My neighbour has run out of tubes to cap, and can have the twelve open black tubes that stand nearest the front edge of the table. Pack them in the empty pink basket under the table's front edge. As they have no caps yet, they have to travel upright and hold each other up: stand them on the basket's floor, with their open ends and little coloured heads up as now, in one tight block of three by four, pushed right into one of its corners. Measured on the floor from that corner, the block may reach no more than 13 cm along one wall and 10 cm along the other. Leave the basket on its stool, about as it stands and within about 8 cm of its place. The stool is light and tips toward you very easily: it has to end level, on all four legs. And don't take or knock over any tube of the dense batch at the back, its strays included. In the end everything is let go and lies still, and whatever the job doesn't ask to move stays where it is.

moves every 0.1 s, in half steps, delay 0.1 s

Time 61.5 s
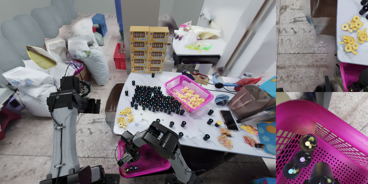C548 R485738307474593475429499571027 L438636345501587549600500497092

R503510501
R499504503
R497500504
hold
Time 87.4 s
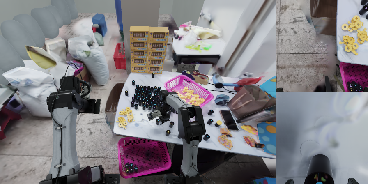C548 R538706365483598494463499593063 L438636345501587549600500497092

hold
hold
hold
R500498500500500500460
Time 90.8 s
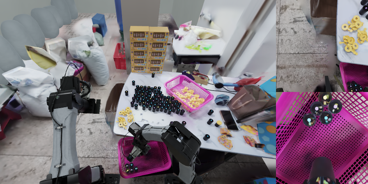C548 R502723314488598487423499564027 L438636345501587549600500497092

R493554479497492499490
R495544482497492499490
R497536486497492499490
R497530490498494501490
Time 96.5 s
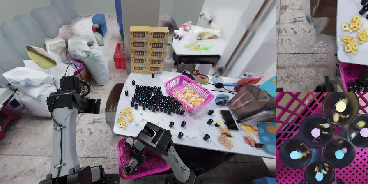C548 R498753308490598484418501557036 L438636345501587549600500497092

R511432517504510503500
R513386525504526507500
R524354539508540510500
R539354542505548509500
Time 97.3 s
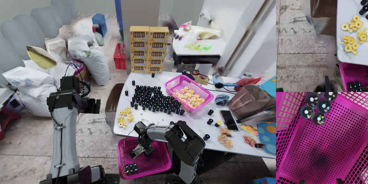C548 R510721317485598487440501580037 L438636345501587549600500497092

R572408547504542507513
R567406557507540508510
R570410565509540509514
R575416566511538508510
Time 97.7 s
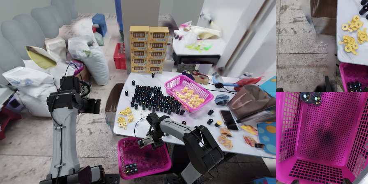C548 R523707323482598488462504592054 L438636345501587549600500497092

R574432560510534506508
R569444556510528506500
R563454548510520506500
R562470546509518504500
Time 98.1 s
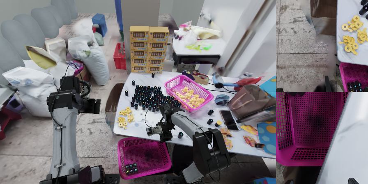C548 R536699332478597493484503599064 L438636345501587549600500497092

R559482541509516504500
R553492535506514503500
R545498528504512503500
R533498523503506501500
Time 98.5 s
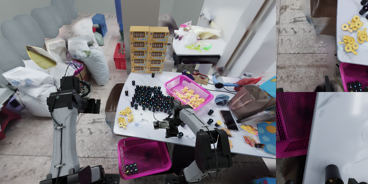C548 R545697338476597499497501600064 L438636345501587549600500497092

R525502521503504501500
R521504518505504502500
R521506514504504503500
R519506514504504503500
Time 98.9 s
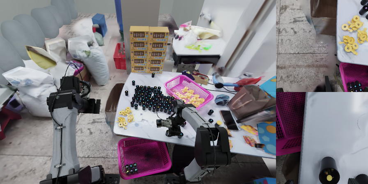C548 R549698340476597499502502600064 L438636345501587549600500497092

R517508511503502501500
R516508512504502500500
R516506512504502500500
R515506507
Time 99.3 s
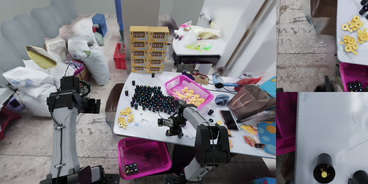C548 R551699342475597500505501600064 L438636345501587549600500497092

R512504505
R509500504
R506500503
R506500503
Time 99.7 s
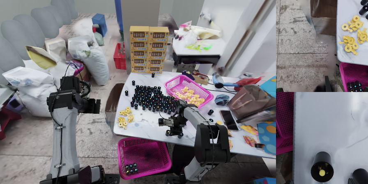C548 R552700342475597500506502600064 L438636345501587549600500497092

R506498503
R506498503
R504500503
hold
hold
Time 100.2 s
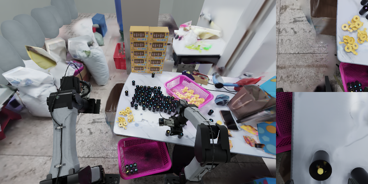C548 R553700343475597501505500600064 L438636345501587549600500497092

hold
hold
R496510497
R494518494
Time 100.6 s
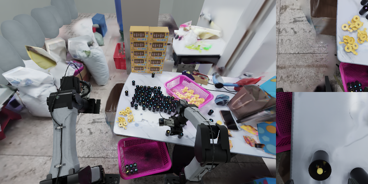C548 R553700343475597502505500600064 L438636345501587549600500497092

R491524487498502501500
R491524480494502501500
R493522483494504501500
R493522488494502501500
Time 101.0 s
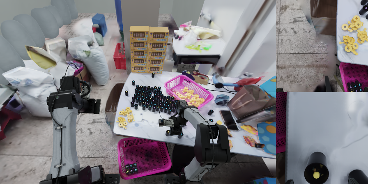C548 R553702344475597504505497600064 L438636345501587549600500497092

R493524488494502501500
R492528486491504500500
R492528486491504500500
R493522483491502500500
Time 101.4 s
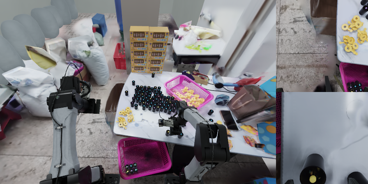C548 R553704345475597505505496600064 L438636345501587549600500497092

R493518483491502500500
R493514483493502499500
R493514483493502499500
R493514483493502499500
R493512483493502499500
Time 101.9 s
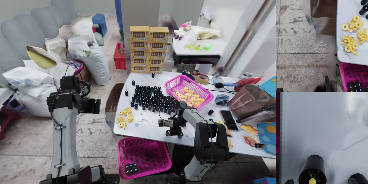C548 R553705344475597504505497600064 L438636345501587549600500497092

R493510488494502501500
R496506493
R498504496
hold
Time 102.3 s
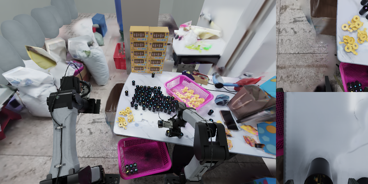C548 R552706343475597502506499600064 L438636345501587549600500497092

hold
hold
R499500498500500500460
R499500498500500500460
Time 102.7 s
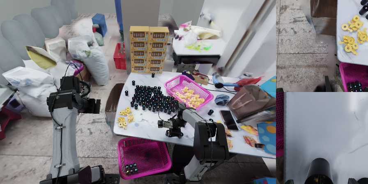C548 R552706343475597502506500600053 L438636345501587549600500497092

R499500498500500500476
R500498500500500500491
R500498500500500500491
R500498500500500500491
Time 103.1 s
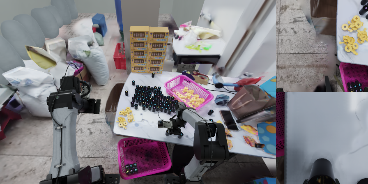C548 R552706343475597502506500600027 L438636345501587549600500497092

R501478502
R501458502
R478452489504488500490
R457448487512476500490
R446450480514470501490
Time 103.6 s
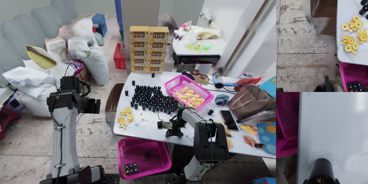C548 R550705339475597496503505600027 L438636345501587549600500497092

R442460470514468501490
R441472459510464501490
R445480453505464502490
R445492453505464502490
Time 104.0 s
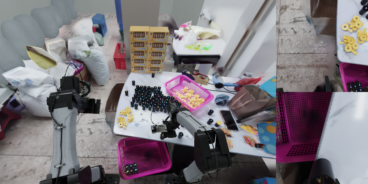C548 R540700333475597495486502599027 L438636345501587549600500497092

R442502452507464501490
R444506456507466501490
R446516464508466502490
R448526467508466502490
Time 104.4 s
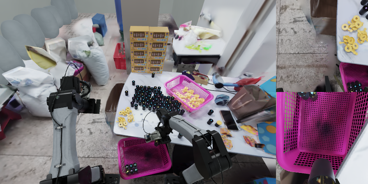C548 R530702324477597489466503594027 L438636345501587549600500497092

R453530469505468502490
R458542468503466501490
R460556469503464501490
R467560468500464500490
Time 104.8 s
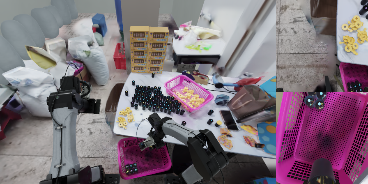C548 R521709319478597488450500587027 L438636345501587549600500497092

R471562468499464498490
R470566471500462500490
R473564471500464500490
R477566467500462500490
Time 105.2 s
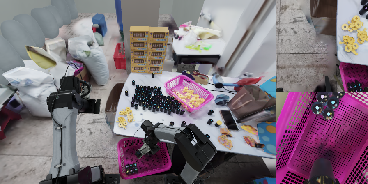C548 R515720314481597483435500576027 L438636345501587549600500497092

R478564469503462501490
R481560469502464499490
R490540478500472500490
R493532483502478499490
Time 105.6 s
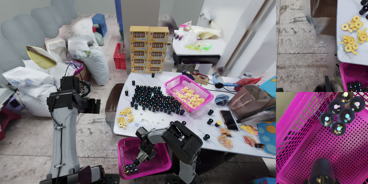C548 R511730308484597480423501564027 L438636345501587549600500497092

R492528489503480501490
R492530486503480501490
R496526489502482499490
R497522490502484499490
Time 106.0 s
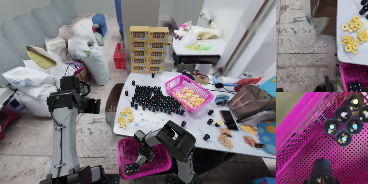C548 R509735306486597479418500557027 L438636345501587549600500497092

R496518493503486501490
R495516496503486501490
R497516495503488501490
R497518495503488501490
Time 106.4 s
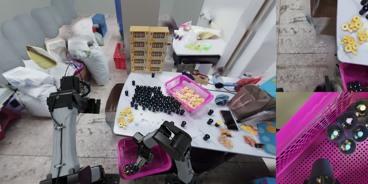C548 R508738304487597478415500553027 L438636345501587549600500497092

R498514496503490501490
R502508499502492499490
R503504501502492499490
R502504504502494499490
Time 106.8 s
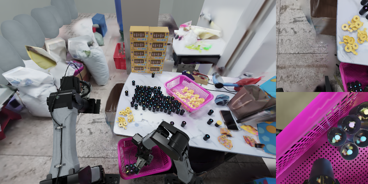C548 R507739303487597477414500550027 L438636345501587549600500497092

R502504504503494501490
R500502504503494501490
R500502504
R500502504
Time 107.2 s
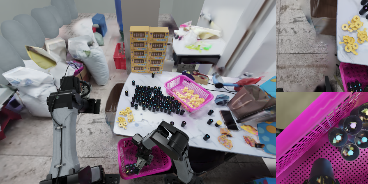C548 R508740303487597477413500549027 L438636345501587549600500497092

hold
R500500504
R497500504
hold
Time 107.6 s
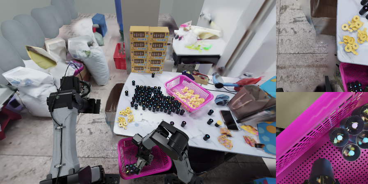C548 R508740303488597477412500548027 L438636345501587549600500497092

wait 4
R494518494
R492538489
R500534484
R507534485495502496490
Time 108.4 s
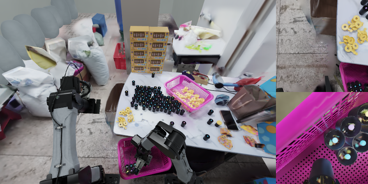C548 R506744303486597479411497546027 L438636345501587549600500497092

R508534489
R509534488495504496490
R508528486495504496490
R502522487
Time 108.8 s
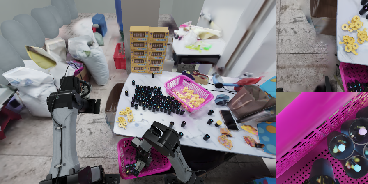C548 R506749302487597479411498546027 L438636345501587549600500497092

R500518488
R498510488
R493504488
R492502489
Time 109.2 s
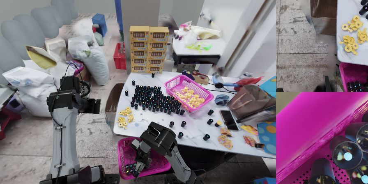C548 R506752301488597478411499546027 L438636345501587549600500497092

R489500488
R487500489
R489500492
R492500498
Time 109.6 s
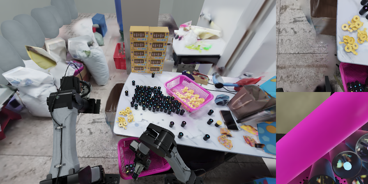C548 R505752299489597478411500545027 L438636345501587549600500497092

R494498501
R492498502
R492498502
R494498501
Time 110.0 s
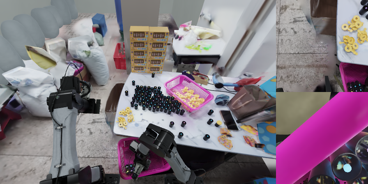C548 R505752299488597478411500546027 L438636345501587549600500497092

hold
hold
hold
R497498499500500500514
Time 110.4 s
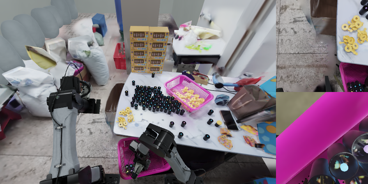C548 R504752299488597478412500548027 L438636345501587549600500497092

R497500499500500500509
hold
hold
hold
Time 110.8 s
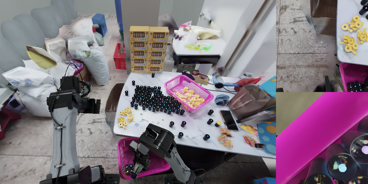C548 R504752299488597478412500548036 L438636345501587549600500497092

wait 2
R504500503
R507498508
R508498514
R508498519
R512498521
R514496522
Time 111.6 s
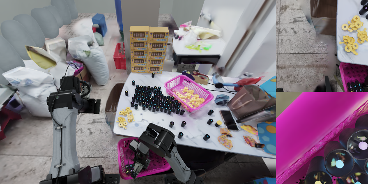C548 R504752300487597478413499549036 L438636345501587549600500497092

R515496519
R512494518
R509486513
R505480509
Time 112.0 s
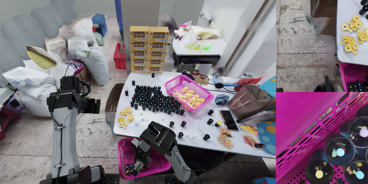C548 R506752302488597478413501549036 L438636345501587549600500497092

R518440524504508503500
R528400544506520503500
R536372562511530508500
R547372561510532506500
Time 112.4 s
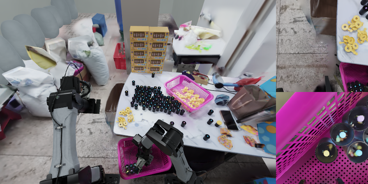C548 R509742305488597477416503555036 L438636345501587549600500497092

R561386553507534501500
R565394551507532501500
R562398559509532500500
R557396571512532500500
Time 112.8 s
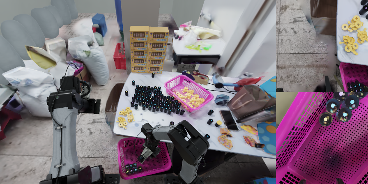C548 R519724312485597479429504570036 L438636345501587549600500497092

R559400579516532500510
R567404580516530500510
R574412580515528499514
R578416585514526497509
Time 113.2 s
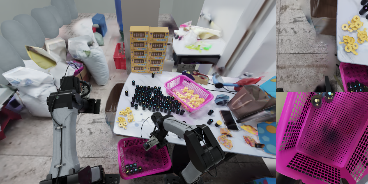C548 R529708322481597483445504584047 L438636345501587549600500497092

R575430580514522497513
R570444573514520497509
R566458562509516495505
R567472559506516494500
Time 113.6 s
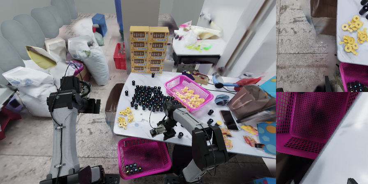C548 R540697335479597491460500592062 L438636345501587549600500497092

R569484563503516494500
R569490560502516495500
R569498563502516495500
R564506558503516494500
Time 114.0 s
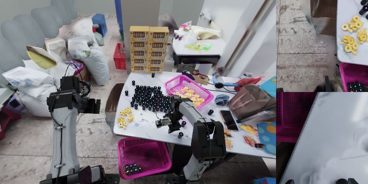C548 R549695345478597494472499596063 L438636345501587549600500497092

R557510551501514493500
R547508540501510493500
R540508535502510495500
R535510526502508495500
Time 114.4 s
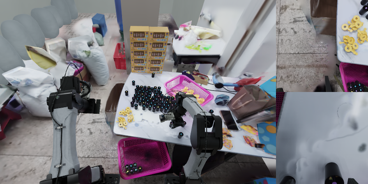C548 R556697353479598496480500598063 L438636345501587549600500497092

R533510523502508495500
R529508520502508495500
R528506521503508494500
R528506521503508494500
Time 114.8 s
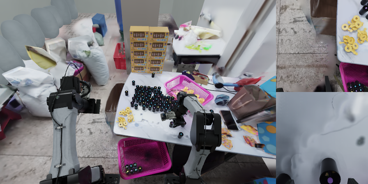C548 R558699356479598495483501599063 L438636345501587549600500497092

R527506520502508495500
R527506520502508495500
R526504518502506495500
R523502513503504494500
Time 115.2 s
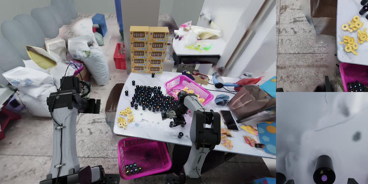C548 R560700358479598496486501599063 L438636345501587549600500497092

R519500510503504494500
R517500507502504495500
R517500507502504495500
R517500507502502495500
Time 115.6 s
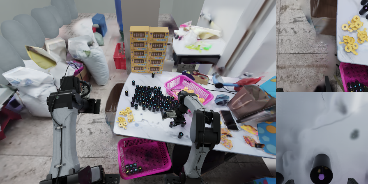C548 R561700359479598496487501599063 L438636345501587549600500497092

R515500506
R511500503
R505500502
hold
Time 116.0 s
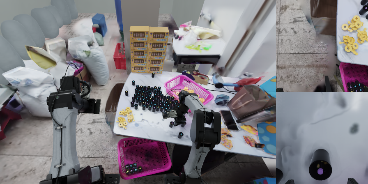C548 R562700359481598497488501599063 L438636345501587549600500497092

hold
hold
R496510497
R493518495
R491524487
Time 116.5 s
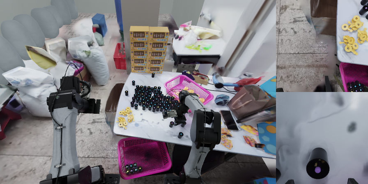C548 R563700361482598499488498599063 L438636345501587549600500497092

R489524476494500501500
R490528474492500502500
R490528478492500502500
R491530480492500502500
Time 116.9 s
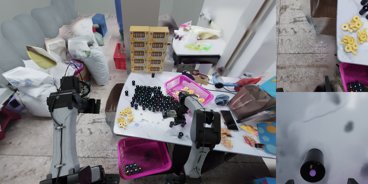C548 R563702362482598501488496599063 L438636345501587549600500497092

R491532480492500502500
R492530477490500503500
R491524475490500503500
R489518476492500502500
